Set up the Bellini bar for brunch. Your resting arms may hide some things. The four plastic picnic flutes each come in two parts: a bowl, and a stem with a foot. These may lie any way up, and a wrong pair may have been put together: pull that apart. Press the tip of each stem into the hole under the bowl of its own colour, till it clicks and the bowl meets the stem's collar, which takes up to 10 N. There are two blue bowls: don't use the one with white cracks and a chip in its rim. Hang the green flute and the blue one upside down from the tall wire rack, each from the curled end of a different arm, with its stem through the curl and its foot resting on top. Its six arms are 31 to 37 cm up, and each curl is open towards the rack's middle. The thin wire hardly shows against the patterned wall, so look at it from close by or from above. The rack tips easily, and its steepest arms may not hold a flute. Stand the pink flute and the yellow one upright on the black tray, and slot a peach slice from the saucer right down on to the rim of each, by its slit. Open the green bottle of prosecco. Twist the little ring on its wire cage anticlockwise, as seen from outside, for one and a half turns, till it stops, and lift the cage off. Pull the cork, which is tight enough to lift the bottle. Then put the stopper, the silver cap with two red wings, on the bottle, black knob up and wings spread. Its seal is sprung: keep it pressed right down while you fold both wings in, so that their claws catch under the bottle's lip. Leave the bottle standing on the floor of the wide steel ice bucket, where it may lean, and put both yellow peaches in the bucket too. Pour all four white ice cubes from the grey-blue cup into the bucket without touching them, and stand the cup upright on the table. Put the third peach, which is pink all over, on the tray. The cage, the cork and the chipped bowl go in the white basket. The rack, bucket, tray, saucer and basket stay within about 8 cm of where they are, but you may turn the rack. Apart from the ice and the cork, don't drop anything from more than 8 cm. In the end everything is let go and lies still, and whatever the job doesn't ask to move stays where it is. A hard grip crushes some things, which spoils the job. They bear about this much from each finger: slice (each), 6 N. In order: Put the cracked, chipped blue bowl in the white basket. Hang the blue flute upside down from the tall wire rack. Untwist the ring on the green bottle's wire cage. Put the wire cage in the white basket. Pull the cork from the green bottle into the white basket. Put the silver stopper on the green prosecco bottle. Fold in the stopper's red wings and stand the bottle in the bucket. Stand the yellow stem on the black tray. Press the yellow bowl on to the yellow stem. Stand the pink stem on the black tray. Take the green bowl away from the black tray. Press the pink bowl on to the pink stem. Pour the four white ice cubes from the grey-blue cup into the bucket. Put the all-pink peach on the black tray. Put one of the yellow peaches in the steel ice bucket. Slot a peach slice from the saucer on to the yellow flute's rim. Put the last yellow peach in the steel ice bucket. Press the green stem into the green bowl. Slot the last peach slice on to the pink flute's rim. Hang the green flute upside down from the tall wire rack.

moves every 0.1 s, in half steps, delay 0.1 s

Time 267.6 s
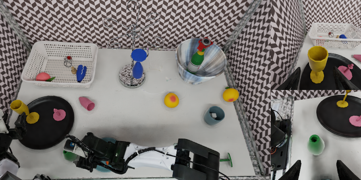C561 R451696284423563512516501599071 L388678317496524597600498504067

R493494497 L508500480501506498500
R493494497 L508498482501506498500
R493494497 L507500488
R493494497 L508500492
